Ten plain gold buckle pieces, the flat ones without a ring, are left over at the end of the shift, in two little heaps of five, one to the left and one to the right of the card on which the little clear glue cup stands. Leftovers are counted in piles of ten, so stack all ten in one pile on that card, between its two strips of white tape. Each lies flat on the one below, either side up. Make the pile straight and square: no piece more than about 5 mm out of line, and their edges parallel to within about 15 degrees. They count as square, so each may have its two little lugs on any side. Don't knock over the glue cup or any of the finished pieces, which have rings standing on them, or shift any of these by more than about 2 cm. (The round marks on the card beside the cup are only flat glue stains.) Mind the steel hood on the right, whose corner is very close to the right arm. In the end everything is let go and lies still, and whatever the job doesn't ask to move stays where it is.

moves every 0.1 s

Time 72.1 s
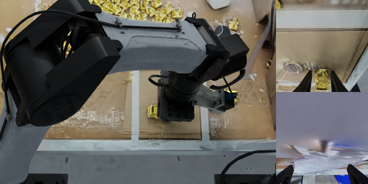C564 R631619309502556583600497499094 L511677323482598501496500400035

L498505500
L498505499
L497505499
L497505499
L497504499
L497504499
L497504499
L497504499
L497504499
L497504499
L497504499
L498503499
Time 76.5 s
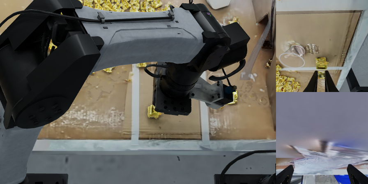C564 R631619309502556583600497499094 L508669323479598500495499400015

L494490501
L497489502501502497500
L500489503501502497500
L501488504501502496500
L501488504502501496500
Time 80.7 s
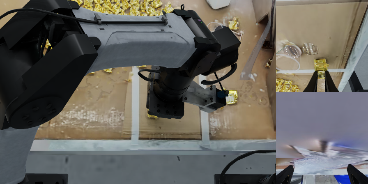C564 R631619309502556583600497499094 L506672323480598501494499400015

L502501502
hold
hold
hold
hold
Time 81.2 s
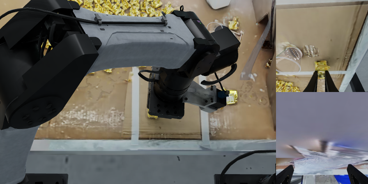C564 R631619309502556583600497499094 L506673323481598501493500400015

L499498500
L500498501
L500497501
L500498501
hold
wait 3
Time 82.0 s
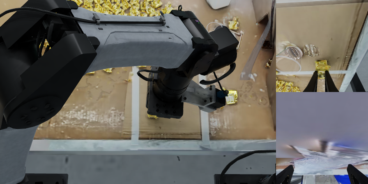C564 R631619309502556583600497499094 L506672323482598502493500400015

hold
hold
hold
hold
hold
L500500500500499500521
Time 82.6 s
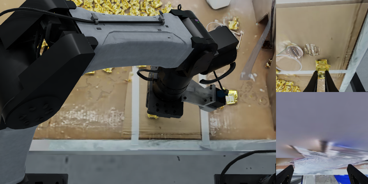C564 R631619309502556583600497499094 L506672323482598502493500400018

L500500499500500500521
L500500499500500500513
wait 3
L504490502501500498500
L508480504502500496500
L509477503501490496500
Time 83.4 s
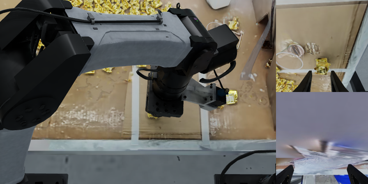C564 R631619309502556583600497499094 L506671323483599502493501400035

L508477502500480497500
L510484500499463497500
L511491497497450497500
L522494497498441496493
L532497498498435495493
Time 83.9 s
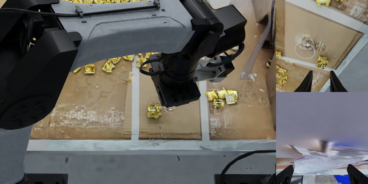C564 R631619309502556583600497499094 L512663326491600500538503408030

L541503499499435496500
L544509499499436498500
L545513497499443499500
L545513496499449500500
L540514496499458501500
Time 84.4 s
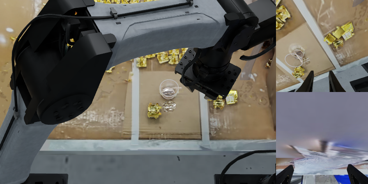C564 R631619309502556583600497499094 L530662328500600500588500452029

L536515497499465502500
L525517497498474503500
L518518496498480504500
L509519495498487504500
L506520494498491504500
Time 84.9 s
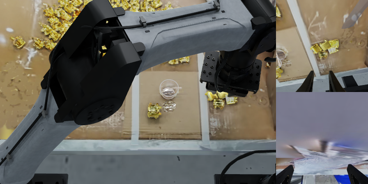C564 R631619309502556583600497499094 L540664329502600500597498476029

L503521494498495504500
L503522495498497504500
L502521496498498503500
L503520496499499503500
L503518496499499503500
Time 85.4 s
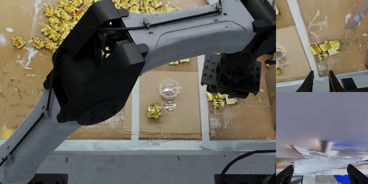C564 R631619309502556583600497499094 L540666329501600500598499479029

L501518495498499503500
L501518495498499503500
L501518495498499503500
L500518495498499504500
L500518494498499504500
L500518494498499504500
L500518495498499504500
L500518494498499504500
L500518495498499504500
L500518495498499504500
L500518495498499504500
L500518495498499504500
L500518494498499504500
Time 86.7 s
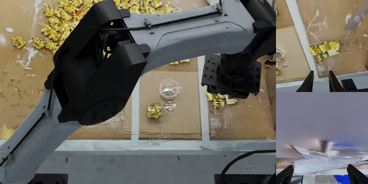C564 R631619309502556583600497499094 L540668329501600500598499480029

L500515495498499503500
L501508497
L502502498
L502502499
L501502499
L501502499
L501502499
L501502499
L501502499
L501502499
L501502499
L502507500501500500500
L503512501502500499500
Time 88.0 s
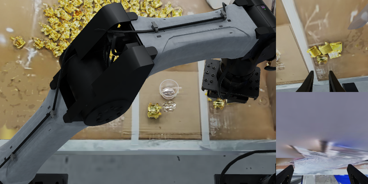C564 R631619309502556583600497499094 L541671328500600499598500481029

L502516502
L500518502
L501515504
L501512504
L500511503
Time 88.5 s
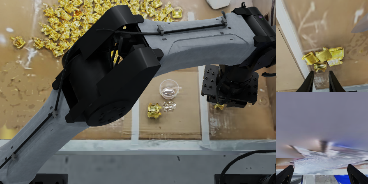C564 R631619309502556583600497499094 L541675328500600499598499481029

L498510503
L497509502
L497509502
L497507502
L496506501501501502500
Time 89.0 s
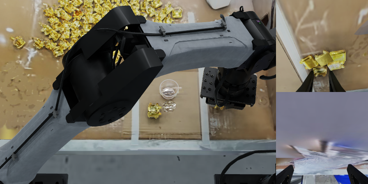C564 R631619309502556583600497499094 L541678328501600499598499481029

L496505501
L496505502
L496504502
L496504501
L496505501
L496504502
L496505502
L496504502
L496505501
L496504502
L496504502
L496504501
L496504501
L496504502
L496504502
L496504501
L496504501
L496505502
L496504502
L496504502
L496504502
L496504502
L496504502
L496504502
L496504501
L496504502
L497504502
L498503502
L499502502
L499502502
L499502502
L499502502
L499502502
L499502502
L499502502
L499502502
L499502502
L499502502
L499502502
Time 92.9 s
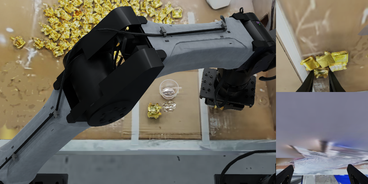C564 R631619309502556583600497499094 L541678328500600500598500481029

L499502502500500501482
L499502502500500501482
L500502501500500501490
L500502501500501501494
L500502501500500501494
L500502501500500501494
L503489503500500499504
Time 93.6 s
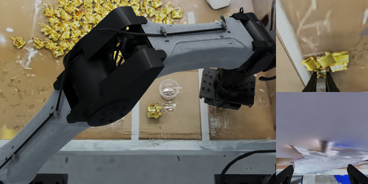C564 R631619309502556583600497499094 L541678328499600500598501481017

L507477505501501497500
L502471503501499498500
L497466501500498499500
L482467498499496500500
L472464496499495500500
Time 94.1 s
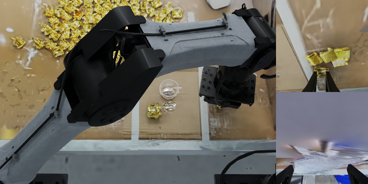C564 R631619309502556583600497499094 L538676327496600498598504481017

L462459494500493498500
L457455496501492496500
L454458498502491495500
L456464498502492494500
L459473498502493493500
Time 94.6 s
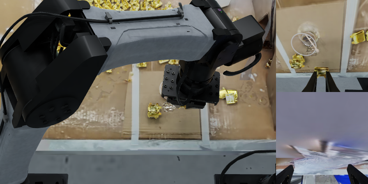C564 R631619309502556583600497499094 L518667323493600496599507488017

L462479499502494493500
L472484500503495493500
L481485501503497493490
L492489502503498493490
L497491504502499493504
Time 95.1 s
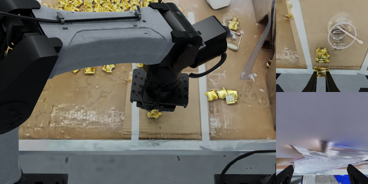C564 R631619309502556583600497499094 L505667321493600496600507493017

L502492505502499494500
L504492505502500494500
L505491504502500494500
L504492503502500494500
L503491502502500495500
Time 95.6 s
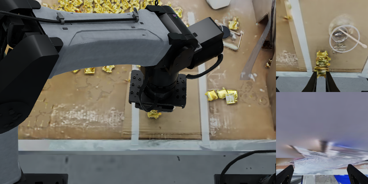C564 R631619309502556583600497499094 L505669322494600497600505493017

L503489502502500495500
L504487503502500495500
L504487503502500495500
L503487502501500495500
L503487502501500495500
L503487502501500495500
L503487502501500495500
L503487502501500495500
L503488502501500496500
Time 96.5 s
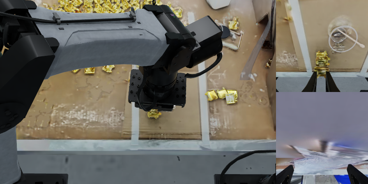C564 R631619309502556583600497499094 L505667322497600498600503493017

L502491501501500497500
L502496500
L501498500
L501498500
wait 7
L500503500
L499507501501499499500
L499510502
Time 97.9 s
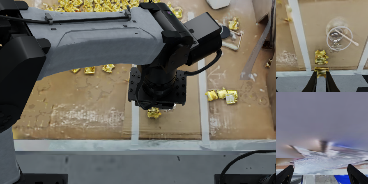C564 R631619309502556583600497499094 L506667323499600499600501493017

L498513502501499498500
L499512502
L500511502
L502508502
L502507502
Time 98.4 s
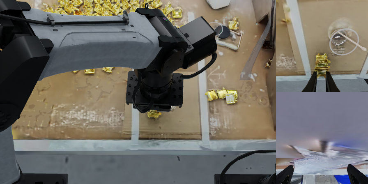C564 R631619309502556583600497499094 L505669323500600499600500494017

L501507501
L499507500
L499506500
L499506499
L499505500
L499505500
L499505499
L499505499
L498505499
L498505499
L498505499
L499505500
L499505500
L499505500
L499505500
L499505499
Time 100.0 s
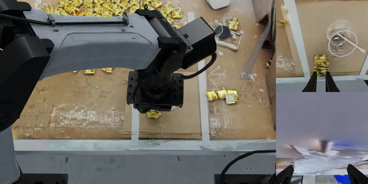C564 R631619309502556583600497499094 L506670323501600500600499494017

L498505499
L498505499
L499504499
L499504500
L499504500
L499504500
L499504500
L499504500
L499504500
L499503499
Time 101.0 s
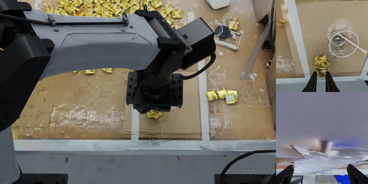C564 R631619309502556583600497499094 L505670323501600500600499494017

L499503499
L499503499
L499502499500499501519
L500502499500499501519
L500502500500499501512
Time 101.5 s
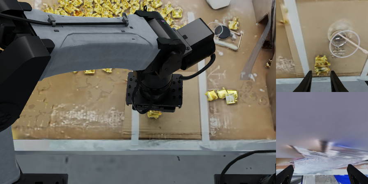C564 R631619309502556583600497499094 L505671323501600500600499494034

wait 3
L504491502501500499500
L507481504502500498500
L508477504503510498500
L509475503504519499500
L513481503505535500500
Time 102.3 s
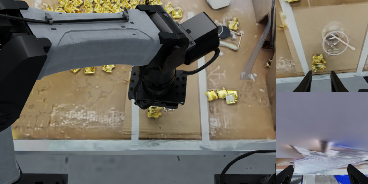C564 R631619309502556583600497499094 L507667324502600501599498485035

L517485505506547501500
L530489509508556499493
L539494511508561498493
L546502514508558498500
L551505516507555497500
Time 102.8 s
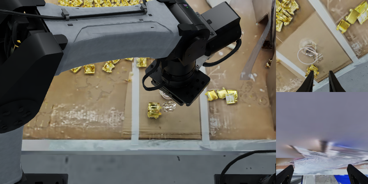C564 R631619309502556583600497499094 L518665328506600505571499430028

L552506515505546496500
L551506514504539496500
L543507509503530496500
L535508505502523497500
L524509500501516498500
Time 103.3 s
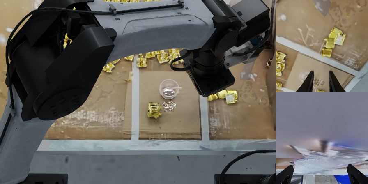C564 R631619309502556583600497499094 L533668335511599506539501408028

L519510498500510498500
L514509497500507498500
L513508497500504497500
L512505498500503497500
L511505497500503497500
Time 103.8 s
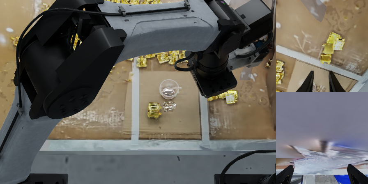C564 R631619309502556583600497499094 L534671335512599506535502406028

L509506496499503498500
L508506496499503498500
L507506495499503499500
L507506495
L506506495
L506506495
L506506495
L506506495
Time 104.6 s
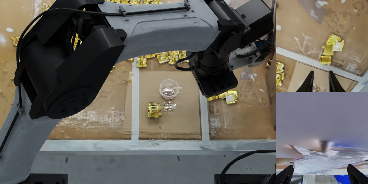C564 R631619309502556583600497499094 L535671335513599506534502406028

L506506495
L506505495
L505502497
L504499499
L503498501
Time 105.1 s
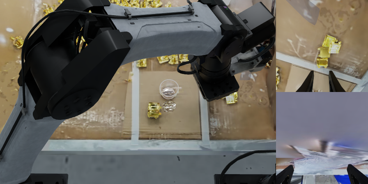C564 R631619309502556583600497499094 L536673334512599505532501405028

L502498501
L502498501
L502498501
L502498501
L502498501
L502498501
L502498501
L502498501
L502498501
L502498501
L502498501
L501498501
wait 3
L500505500500499500500
L500510499500498499500
L501513499
